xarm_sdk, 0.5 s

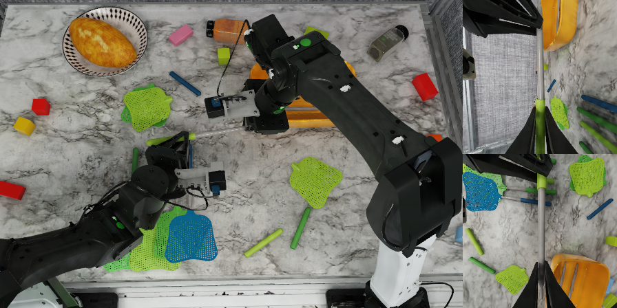R 339 -55 142, -3 33 -94, 98 17 3, 9. L 313 72 134, 89 -34 -29, -32 -4 -95, 12. Camera 6 -4 850, 36 -2 -93, -2 -100 2
right.set_servo_cartesian([339.2, -55.3, 142.5, 178.0, -19.5, 100.5])
right.set_gripper_position(79)
left.set_servo_cartesian([313.1, 72.2, 134.5, -107.2, -8.2, -108.5])
left.set_gripper_position(114)

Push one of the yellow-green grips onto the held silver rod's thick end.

right.set_servo_cartesian([339.5, -47.9, 145.0, 177.8, -20.0, 100.8])
right.set_gripper_position(0)
left.set_servo_cartesian([313.1, 72.7, 136.9, -106.7, -8.4, -108.5])
left.set_gripper_position(78)
